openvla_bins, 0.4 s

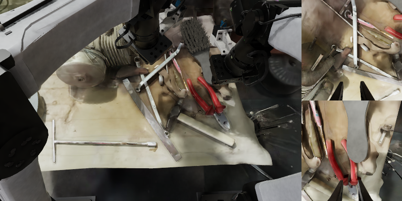R 184 -54 570, -10 31 94, 98 -14 15, 25. L -10 -114 530, 2 20 98, 70 70 -16, 29. Camera 569, 2 -44 -90

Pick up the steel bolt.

151 119 163 129 137 145 70 143 132 172 129 128 131 76
